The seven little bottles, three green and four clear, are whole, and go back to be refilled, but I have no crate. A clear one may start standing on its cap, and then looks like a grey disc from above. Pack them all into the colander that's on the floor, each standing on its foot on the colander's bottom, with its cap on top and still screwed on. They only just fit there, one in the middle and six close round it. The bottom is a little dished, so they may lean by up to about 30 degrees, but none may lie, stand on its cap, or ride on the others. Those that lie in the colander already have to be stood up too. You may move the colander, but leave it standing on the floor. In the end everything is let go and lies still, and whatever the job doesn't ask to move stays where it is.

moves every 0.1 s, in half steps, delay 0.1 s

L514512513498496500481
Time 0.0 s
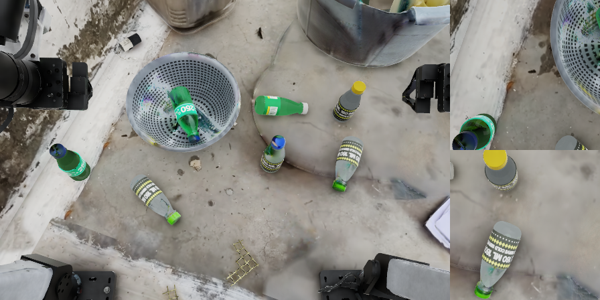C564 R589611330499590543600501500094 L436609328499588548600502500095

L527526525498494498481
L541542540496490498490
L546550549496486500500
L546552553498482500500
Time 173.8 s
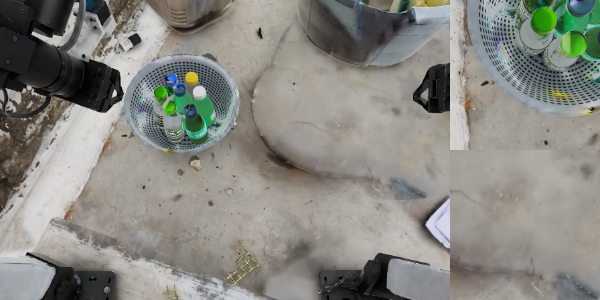C564 R589611330499590543600501500061 L449614332514590541595500469059

L457482497508472503500
L462486498508474503500
L464488500508476503500
L462486500508474503500
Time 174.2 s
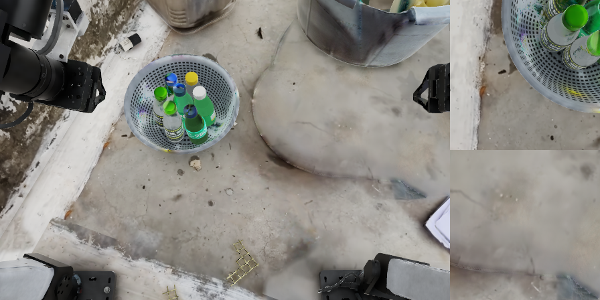C564 R589611330499590543600501500061 L444612329509590543598500481059

L470486503508480503500
L474486505509484505500
L476488505507486505500
L474488505509484505500
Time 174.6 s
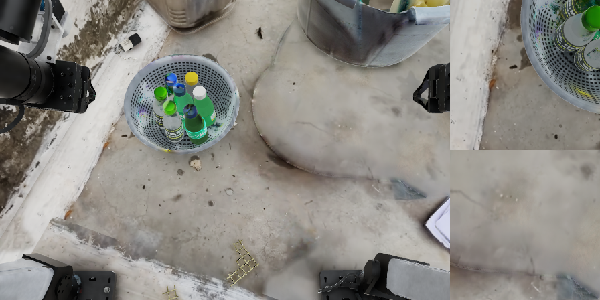C564 R589611330499590543600501500061 L441611328505590544599500489059

L474484505508484503500
L474482505510484503500
L474484505508486503500
L481486508509490505500
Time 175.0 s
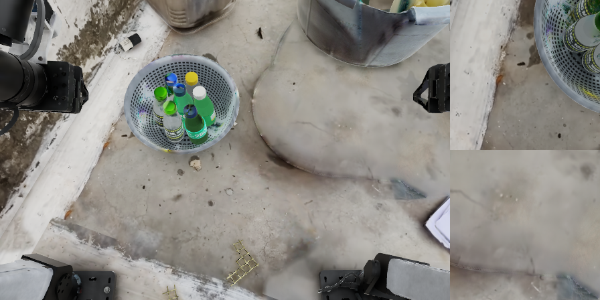C564 R589611330499590543600501500061 L438610327502589545600500496059

L485488510509494505500
L489488511509496505500
L491488513509496505500
L491488513509496505500
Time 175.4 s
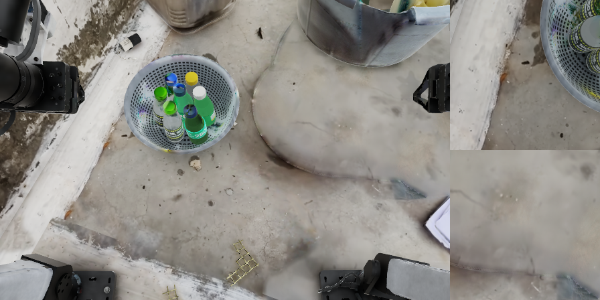C564 R589611330499590543600501500061 L437610326501589545600500498059

L491488513508496503500
L493488513508498503500
L497490512508498501500
L499490510506500501500
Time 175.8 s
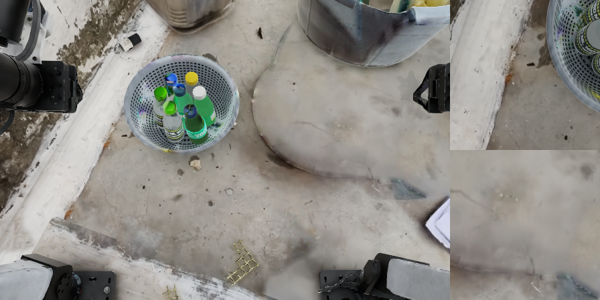C564 R589611330499590543600501500061 L436610327499589546600502500059

L501492508
L500494504
L502496504
hold
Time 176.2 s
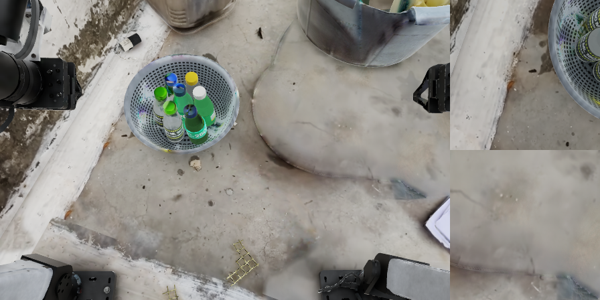C564 R589611330499590543600501500061 L436609328498588548600502500059

hold
hold
hold
hold
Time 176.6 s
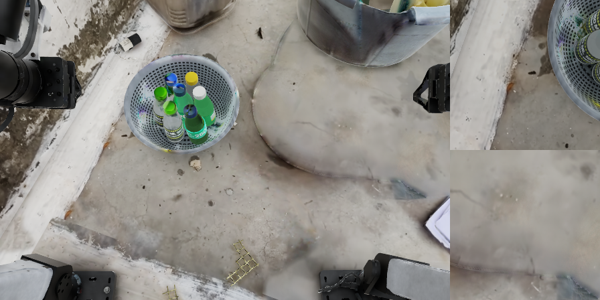C564 R589611330499590543600501500061 L436609328498588548600502500059

hold
hold
hold
hold
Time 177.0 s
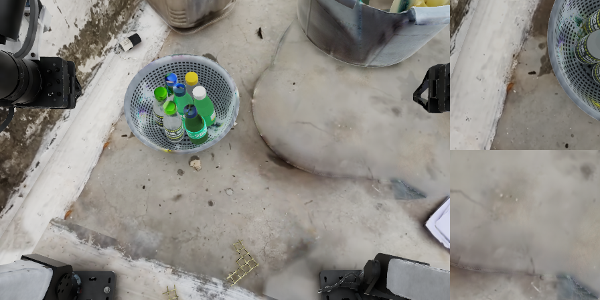C564 R589611330499590543600501500061 L436609328498588548600502500059

hold
hold
hold
hold
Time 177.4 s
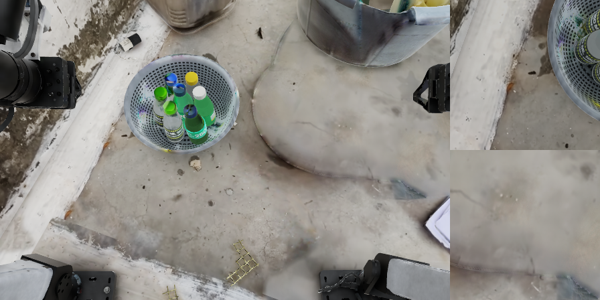C564 R589611330499590543600501500061 L436609328498588548600502500059

hold
hold
hold
hold
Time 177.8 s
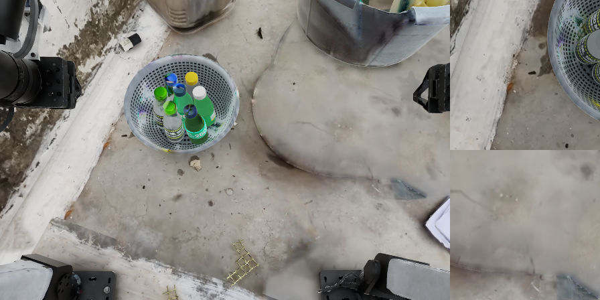C564 R589611330499590543600501500061 L436609328498588548600502500059

done
